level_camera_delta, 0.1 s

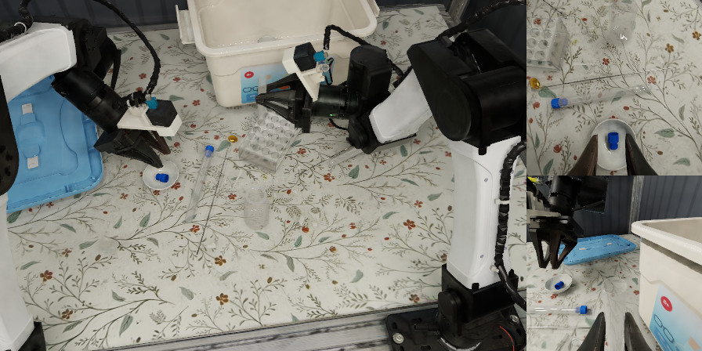R 3 600 562, -98 6 18, 18 -2 98, 13. L -174 628 452, 60 77 -21, -34 1 -94, 22. Camera 711, 0 84 55, 100 0 0

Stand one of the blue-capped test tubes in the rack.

R500503499498501499487 L500500500500500500499
